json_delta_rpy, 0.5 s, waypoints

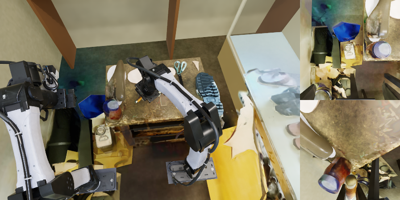R 338 -30 157, 17 31 -93, -74 -59 -33, 12. L 270 269 309, 45 -1 -89, 0 -100 1, 92. Camera -83 -43 896, 47 -3 -88, -10 -99 -2

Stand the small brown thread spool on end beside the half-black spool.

{"right": {"position": {"x": 24.5, "y": -80.3, "z": 4.5}, "rotation": {"roll": -16.3, "pitch": -26.8, "yaw": 32.2}, "grip": 0.08}, "left": {"position": {"x": 0.1, "y": 0.0, "z": 0.1}}}
